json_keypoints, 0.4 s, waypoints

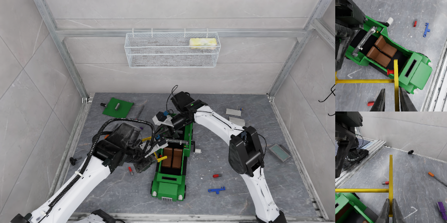R 332 122 190, -39 85 -36, 90 43 1, 6. L 221 121 208, 27 -53 -80, -90 -43 -2, 23. Camera -111 65 899, 63 0 -78, 0 -100 0
{"right": {"points": [379.0, 20.2, 232.2, 320.0, 116.3, 189.4, 343.4, 127.4, 189.7]}, "left": {"points": [188.2, 185.2, 303.9, 201.2, 112.3, 207.1, 240.1, 130.6, 208.1]}}

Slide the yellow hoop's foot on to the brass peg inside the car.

{"right": {"points": [379.1, 20.4, 231.7, 323.1, 117.9, 188.6, 341.2, 126.4, 188.9]}, "left": {"points": [186.1, 182.9, 295.1, 195.9, 111.0, 197.0, 236.0, 129.3, 197.5]}}
